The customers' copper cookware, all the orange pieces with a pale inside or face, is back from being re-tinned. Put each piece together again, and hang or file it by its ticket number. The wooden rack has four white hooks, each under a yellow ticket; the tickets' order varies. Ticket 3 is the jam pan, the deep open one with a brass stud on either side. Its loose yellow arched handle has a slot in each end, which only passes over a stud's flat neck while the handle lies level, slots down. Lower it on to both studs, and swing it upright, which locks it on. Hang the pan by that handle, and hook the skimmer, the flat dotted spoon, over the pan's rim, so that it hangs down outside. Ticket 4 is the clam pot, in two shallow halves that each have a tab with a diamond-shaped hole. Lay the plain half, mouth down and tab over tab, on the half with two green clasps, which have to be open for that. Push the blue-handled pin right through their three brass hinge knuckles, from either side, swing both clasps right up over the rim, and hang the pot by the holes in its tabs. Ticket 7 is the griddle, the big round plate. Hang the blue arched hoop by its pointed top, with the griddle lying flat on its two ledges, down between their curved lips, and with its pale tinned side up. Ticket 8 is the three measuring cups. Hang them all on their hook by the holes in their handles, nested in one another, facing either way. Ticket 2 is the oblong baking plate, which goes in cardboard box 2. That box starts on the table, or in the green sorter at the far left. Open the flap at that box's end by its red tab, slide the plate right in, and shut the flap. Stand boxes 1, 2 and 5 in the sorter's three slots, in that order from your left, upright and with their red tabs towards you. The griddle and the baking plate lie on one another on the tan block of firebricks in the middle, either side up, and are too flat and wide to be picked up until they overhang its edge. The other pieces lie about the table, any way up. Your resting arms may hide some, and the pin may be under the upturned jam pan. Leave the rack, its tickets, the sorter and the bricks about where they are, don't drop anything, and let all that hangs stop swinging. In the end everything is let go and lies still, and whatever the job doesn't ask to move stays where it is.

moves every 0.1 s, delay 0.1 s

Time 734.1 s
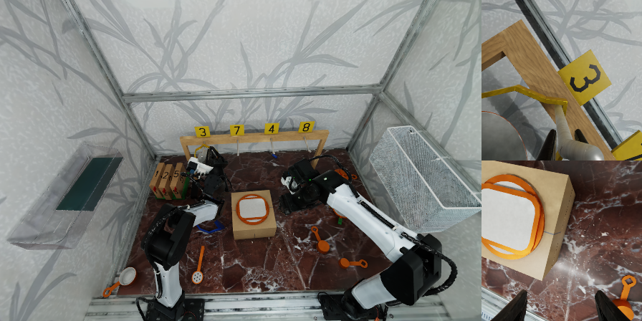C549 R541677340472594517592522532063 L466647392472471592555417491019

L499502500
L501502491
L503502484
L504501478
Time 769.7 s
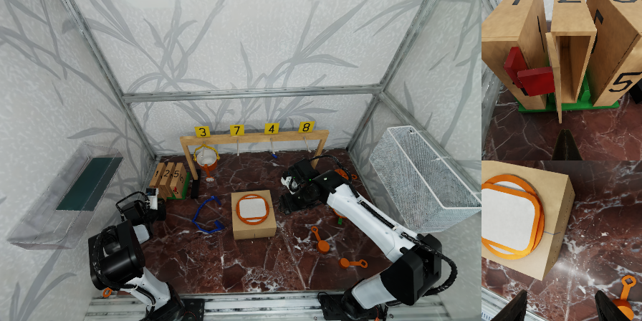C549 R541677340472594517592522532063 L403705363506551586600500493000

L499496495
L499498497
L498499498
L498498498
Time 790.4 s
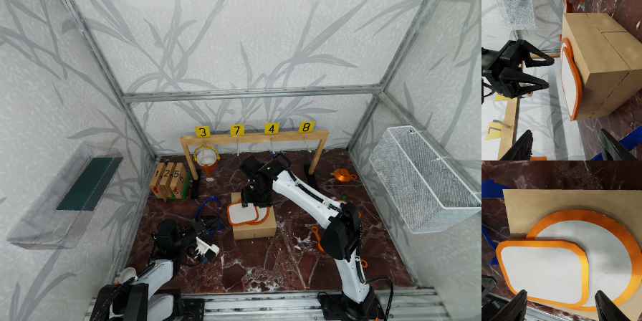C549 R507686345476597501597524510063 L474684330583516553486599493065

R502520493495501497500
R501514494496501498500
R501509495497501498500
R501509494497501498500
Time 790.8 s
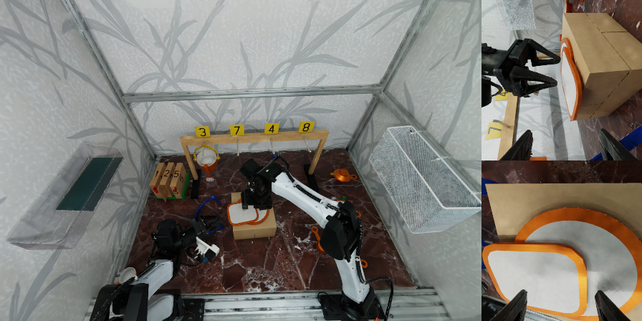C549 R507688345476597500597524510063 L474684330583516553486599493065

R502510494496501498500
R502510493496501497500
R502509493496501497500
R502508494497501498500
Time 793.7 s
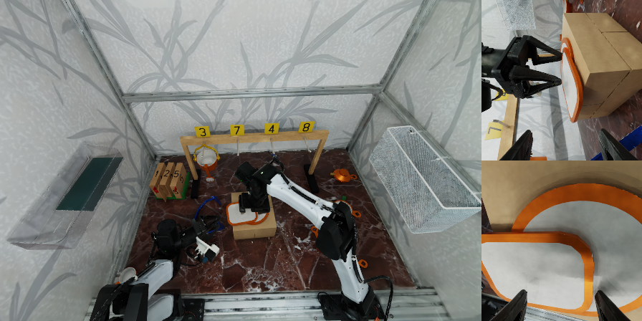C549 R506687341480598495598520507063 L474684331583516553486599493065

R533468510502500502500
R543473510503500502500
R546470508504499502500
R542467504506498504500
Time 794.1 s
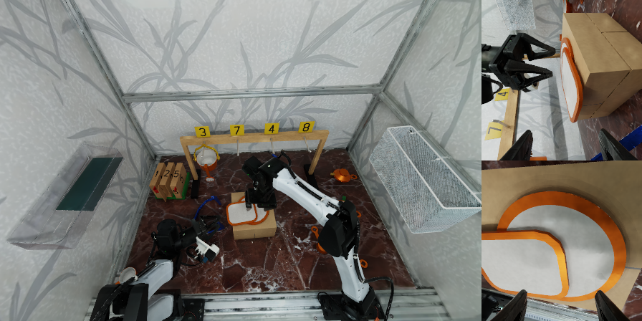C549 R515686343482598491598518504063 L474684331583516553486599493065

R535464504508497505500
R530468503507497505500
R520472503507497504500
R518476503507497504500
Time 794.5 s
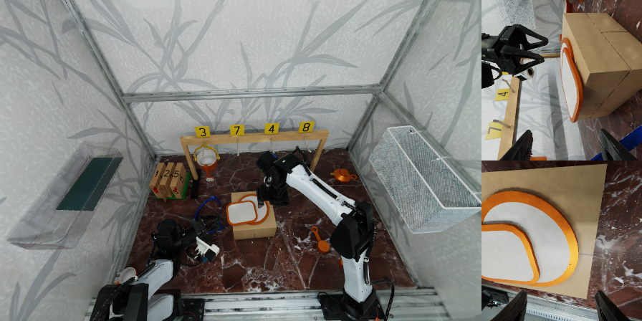C549 R524682344481598492598519505063 L474684331583516553486599493065

R517478502506498504500
R518477503507498504500
R518475505508499504500
R516475505508499504500
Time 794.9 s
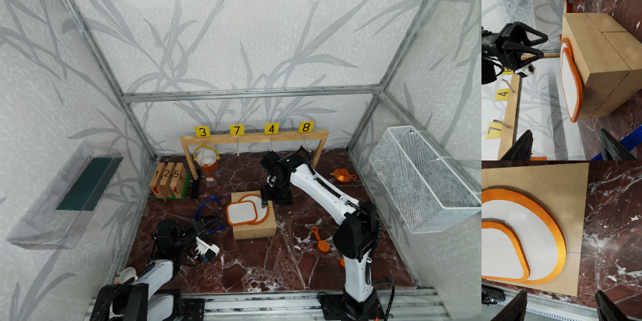C549 R527682344482598491598519506063 L474684331583516553486599493065

R515475504508499504500
R515476504507499504500
R514477504507499504500
R511477503507499504500
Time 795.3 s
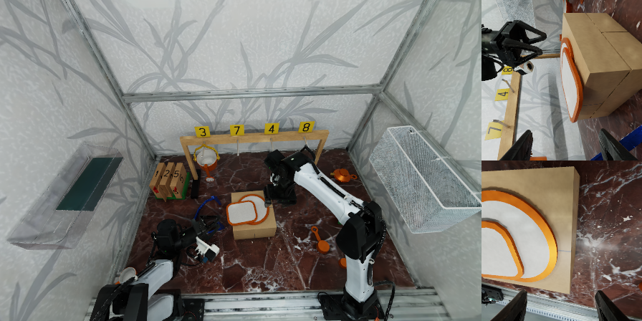C549 R530682345481598491598519506063 L474684331583516553486599493065

R509477502507499504500
R507477502507499504500
R507477502507499504500
R507477502507499503500
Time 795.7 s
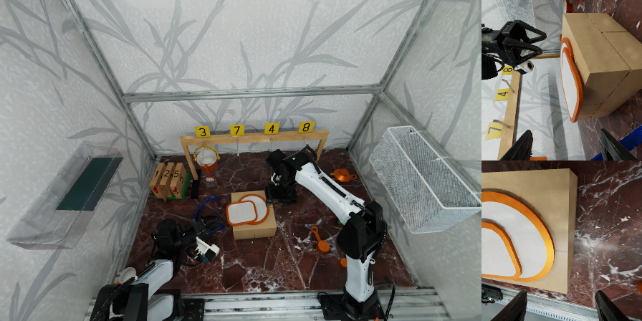C549 R531681345481598491598520506063 L474684331583516553486599493065

R506479502507499503500
R504486501505499502500
R502494501
hold
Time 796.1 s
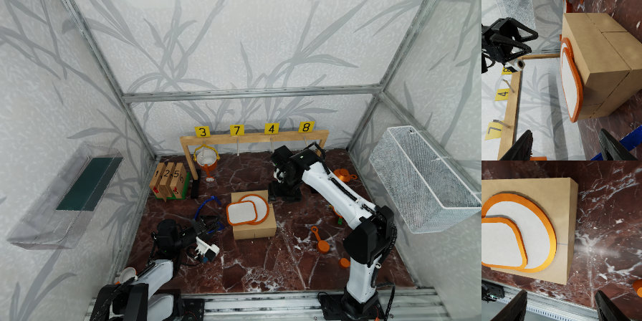C549 R532675345477597497597523508063 L474684331583516553486599493065

R500504502
R500504502
R500503502
R500503502
R500503502
R500503501
R500503501
R500503501
R500502501
R500502501
R499502500 L500499500496500499516
R499502500 L500498501492499497516
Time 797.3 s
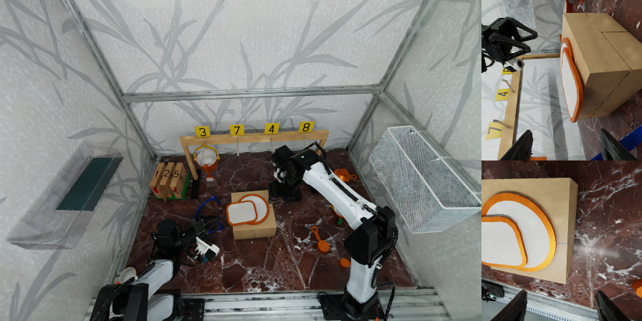C549 R532675345477597497597523508063 L474684331583516553486599492072

L500497501488498496509
L500497500485497496500
L500498500483497495500
L499500501481496495500
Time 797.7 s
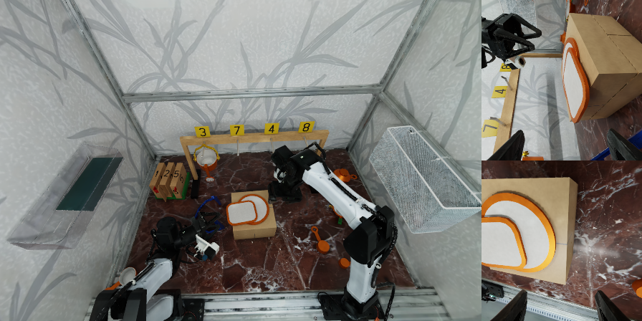C549 R532676345478597496597523508063 L474682331584517552489598484080

L498502501478495495500
L498502500477495495500
L498501501475494494500
L498502501473494494500
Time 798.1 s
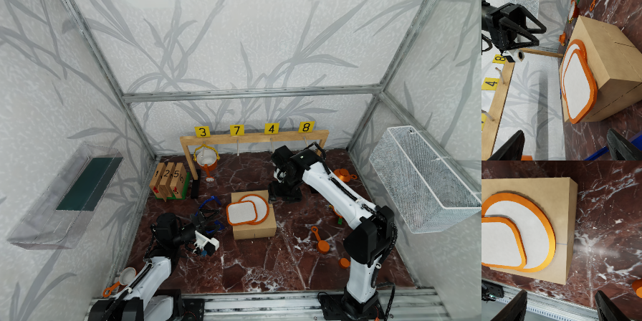C549 R532676345478597496597523508063 L474680332583522551495594467080

L498503501471493493500
L498502501470493493500
L498501501469493493500
L498501501469493493500
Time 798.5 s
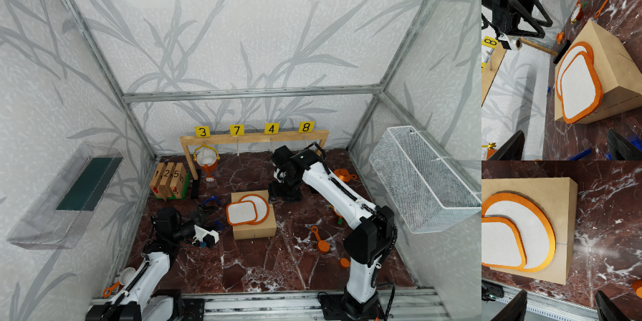C549 R532676345478597496597523508063 L474678333583528549504584446080

L498502501468493492500
L498505500467493492500
L498505500466493492500
L498502500467493492500
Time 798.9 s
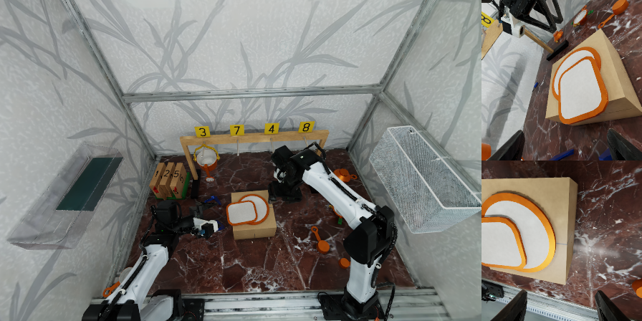C549 R532676345478597496597523508063 L474677335583534545513566426080

L498501499468493492500
L499501498468494492500
L499502498467494492500
L499501498467494491500
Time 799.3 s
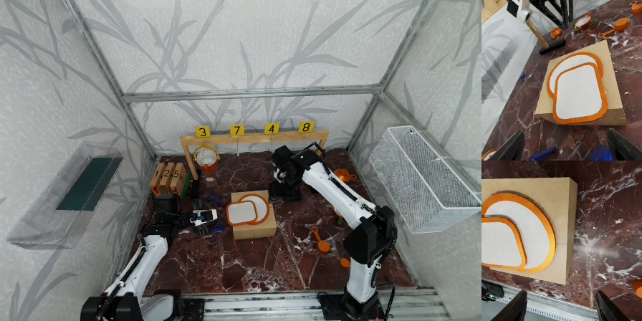C549 R532676345478597496597523508063 L474675337583539540522543412080

L499501498468494491500
L499500497468495490500
L498501498468495490500
L498501498468494490500
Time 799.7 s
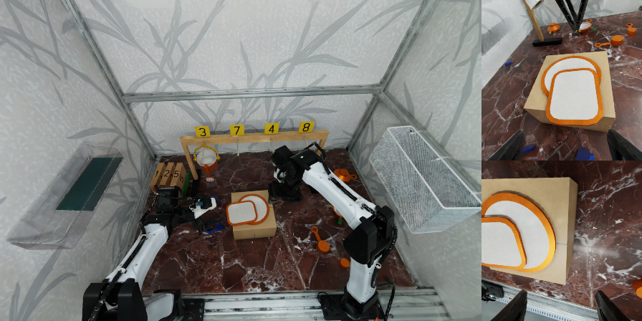C549 R532676345478597496597523508063 L474675338584543533529516406080

L499502497468494490500
L499501496469494490500
L499502497469495490500
L499502498469495490500
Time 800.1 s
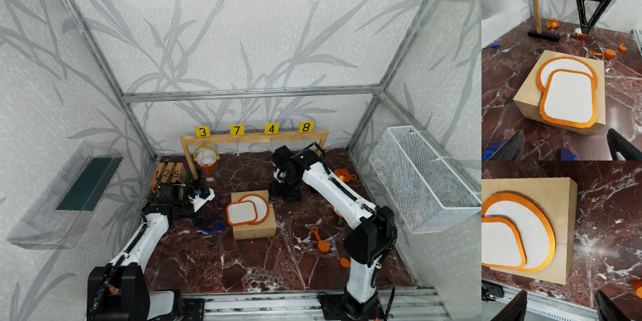C549 R532676345478597496597523508063 L474675340586544526535487407080

L499502498469495490500
L499502497469494490500
L499502497469494490500
L499502498469494489500
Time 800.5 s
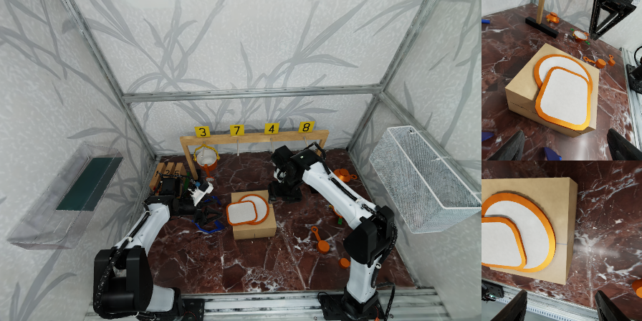C549 R532676345478597496597523508063 L474677341588544519538460416080

L499501499469494489500
L498501498469494489500
L499500498470494489500
L499499498470494489500
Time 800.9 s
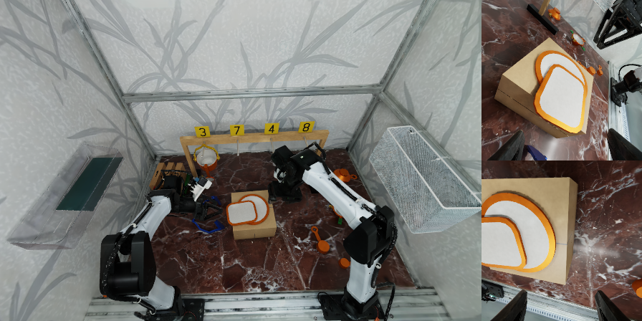C549 R532676345478597496597523508063 L474678343591540513538437432080

L499499498471494490500
L499499499471494490500
L498499499472495490500
L498499499473495490500
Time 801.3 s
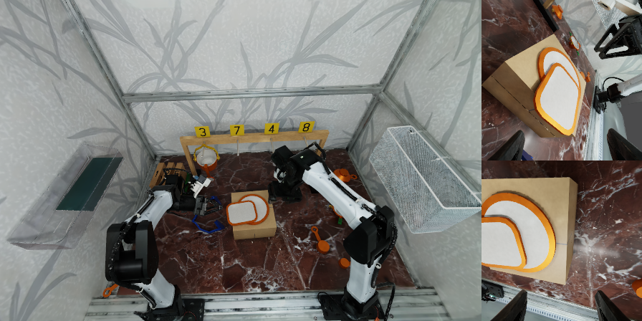C549 R532676345478597496597523508063 L474679344593536508535420451080

L498499499473495490500
L499498498473495491500
L499498498474494491500
L498498499474494491500
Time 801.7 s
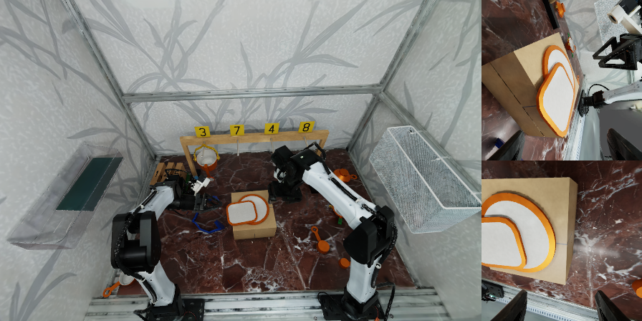C549 R532676345478597496597523508063 L474680345595532505532410471080

L498500499476494491500
L497502500478495492500
L498503500479496492500
L498501500483496493500
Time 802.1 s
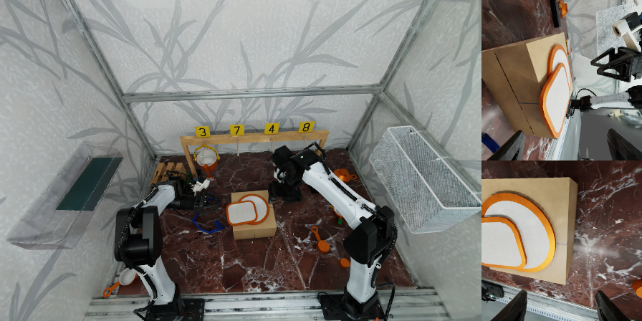C549 R532676345478597496597523508063 L473682346596527503527404489080

L498498499488497495500
L497496497491497496500
L497495497493498496500
L497496497494498496500
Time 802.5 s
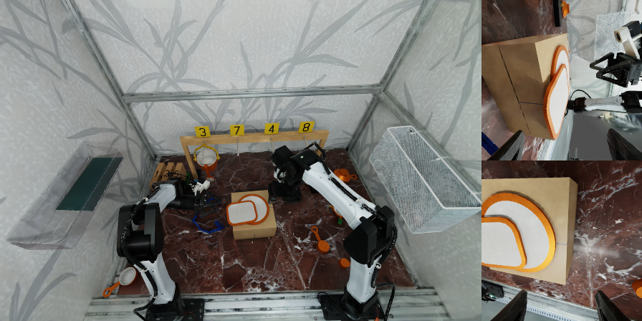C549 R532676345478597496597523508063 L473683347597525503526403495080

L498496497494498497500
L498498497496499498500
L499499497497499498500
L500500498
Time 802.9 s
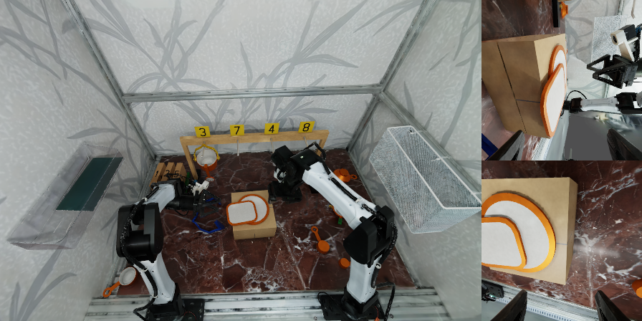C549 R532676345478597496597523508063 L473682346597523504523403499080

hold
L500502499
L500502499
L500502499
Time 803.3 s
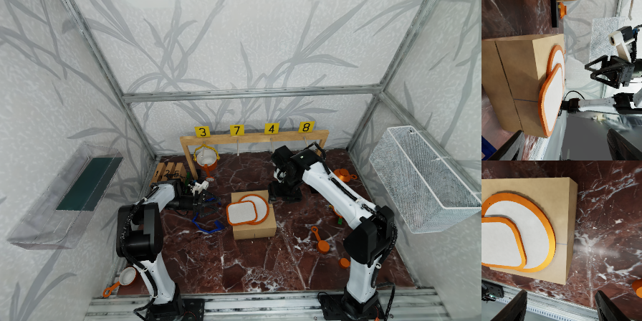C549 R532676345478597496597523508063 L473681346597522504522403499080

L500502499
L500502499
hold
hold
hold
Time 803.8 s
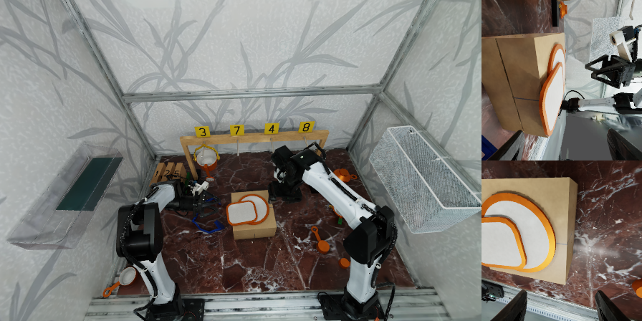C549 R532676345478597496597523508063 L473682346597522504522402500080

hold
L510501503
L518501504
L521499505501501500500
L522494504503501500500
L518491504505500500500
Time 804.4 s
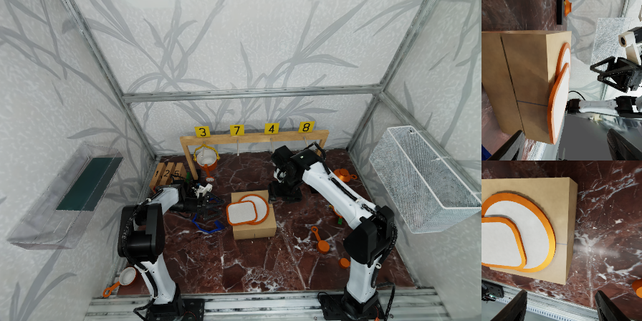C549 R532676345478597496597523508063 L478685346597523502523403504080

L514492501504500500500
L513491501505500500500
L511491502505500500500
L509491501505500500500
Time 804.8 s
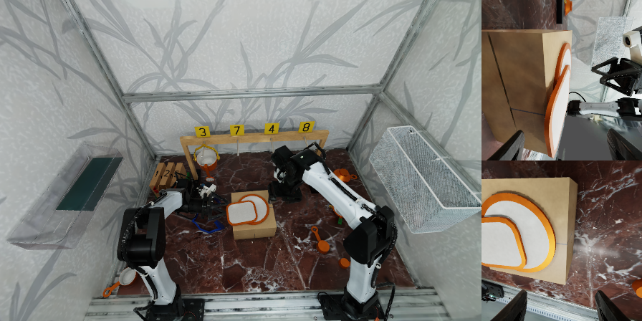C549 R532676345478597496597523508063 L481686345597523502523403505080

L509490503505500500500
L509490503506500500500
L509490502505500500500
L509490502506500500500
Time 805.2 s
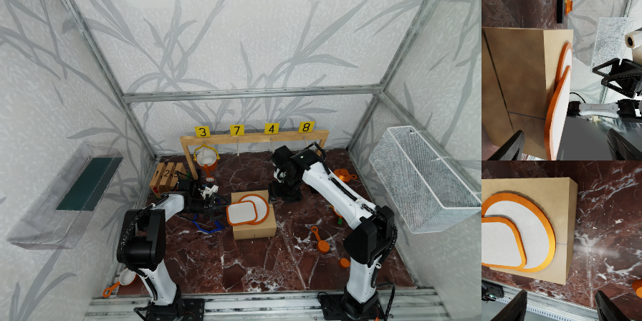C549 R532676345478597496597523508063 L483687345597522503522403506080

L507489503506500501500
L506489503505501501500
L504489503505501501500
L503489503505501501500
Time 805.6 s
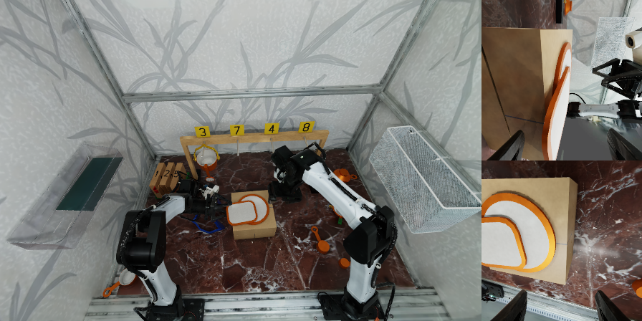C549 R532676345478597496597523508063 L484687345598522503522403505080

L504489503506501501500
L504489503506501501500
L503490503506500501500
L501492503505500501500
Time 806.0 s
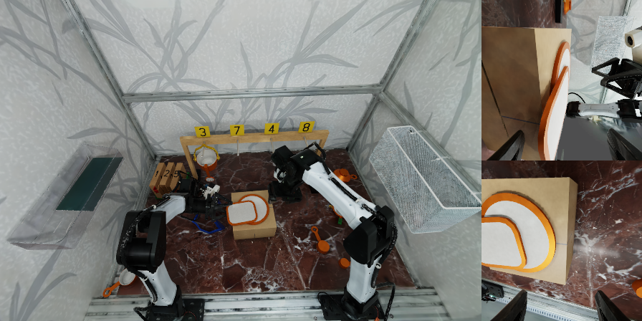C549 R532676345478597496597523508063 L485685345598522502522402504080

L500496503503499501500
L500500503
L500502501
hold
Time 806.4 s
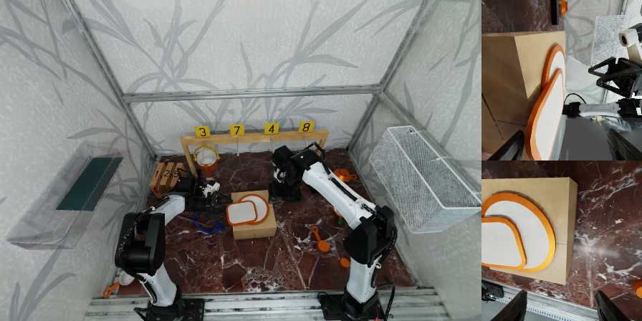C549 R532676345478597496597523508063 L485684346597523504523403501080

hold
L500501498
L500502498
L500502498
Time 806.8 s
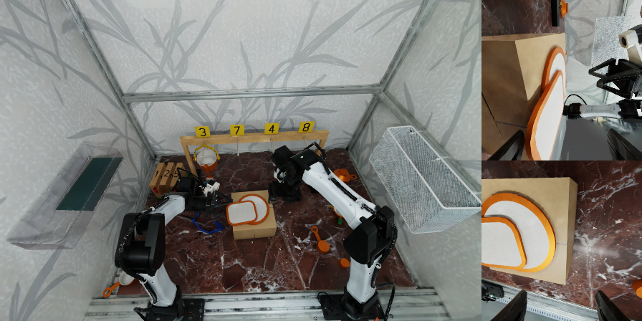C549 R532676345478597496597523508063 L485684346597523504523403500080

L500502498
L500502498
hold
hold
L500500500500501500460
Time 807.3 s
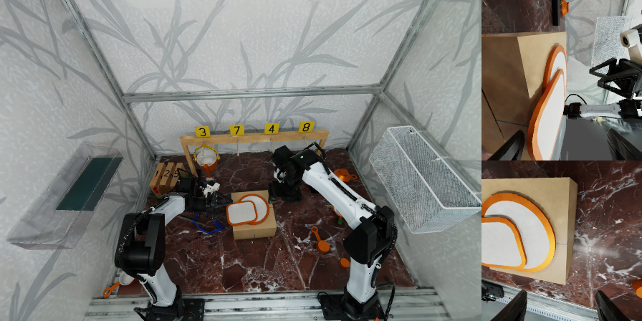C549 R532676345478597496597523508063 L485684346597523504523403501080

L500500500500501500460
L500500500500500500460
L500499501501500499460
L500498502501500499467
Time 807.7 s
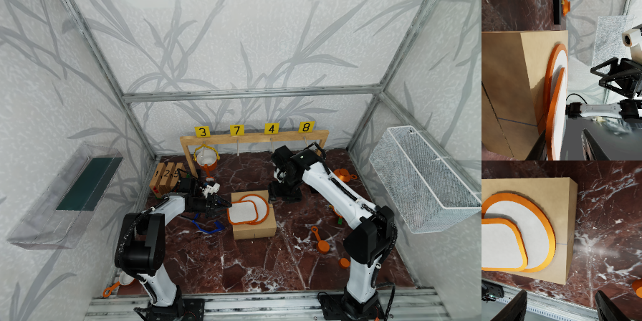C549 R532676345478597496597523508063 L484685346597524504524403502009

L500498501501500499491
hold
hold
hold
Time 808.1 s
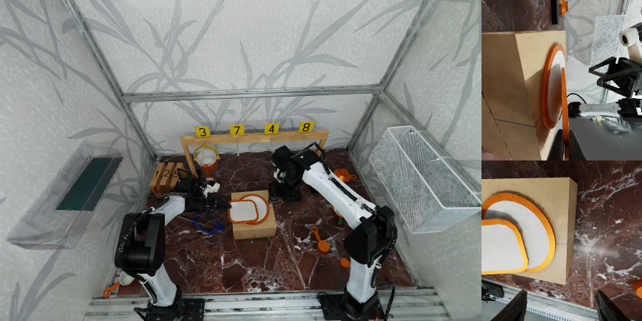C549 R532676345478597496597523508063 L485684346597522503522403501005

hold
hold
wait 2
L498485497
L497470494
